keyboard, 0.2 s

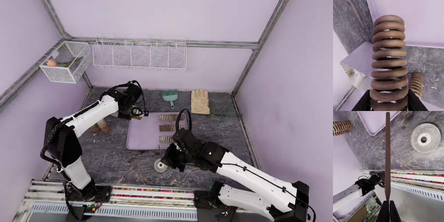R -5 629 221, -67 73 11, 64 65 -42, 5. L -216 652 500, -23 87 44, -15 42 -90, 46. Camera 824, 1 79 62, 100 -1 0

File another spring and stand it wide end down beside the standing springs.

R> a8 f33 s34 i5 q5 l15 x5 L> a25 f7 s8 k2 e5 j15 x46
